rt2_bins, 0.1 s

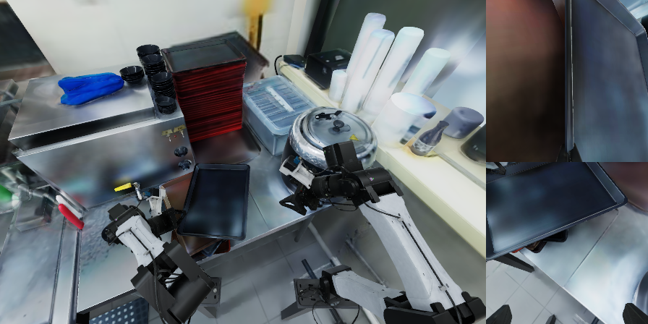R 219 -80 293, 32 62 -72, 89 -46 -1, 86. L 212 266 148, 65 -51 -56, -3 -75 66, 2. Camera -122 64 829, 65 -1 -76, 1 -100 2

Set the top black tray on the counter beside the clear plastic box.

0 128 128 128 128 128 128 20 132 121 130 129 127 133 255
